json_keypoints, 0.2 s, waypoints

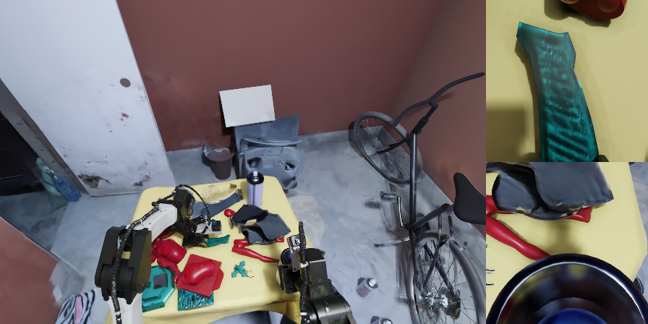R 217 -207 137, 69 8 -72, 12 -99 0, 67. L 372 70 26, -4 -47 -88, -100 7 1, 33. Camera -63 -48 889, 69 -4 -72, -8 -100 -2
{"right": {"points": [134.0, -217.7, 223.6, 211.3, -164.1, 137.2, 222.0, -250.9, 137.3]}, "left": {"points": [377.8, 126.7, 132.1, 345.9, 72.3, 26.6, 399.0, 68.5, 25.9]}}

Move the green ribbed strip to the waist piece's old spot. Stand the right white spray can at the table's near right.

{"right": {"points": [131.7, -217.7, 211.6, 209.8, -167.7, 125.7, 219.9, -246.7, 125.8]}, "left": {"points": [374.6, 127.5, 123.3, 333.7, 75.5, 17.6, 401.1, 70.1, 15.8]}}
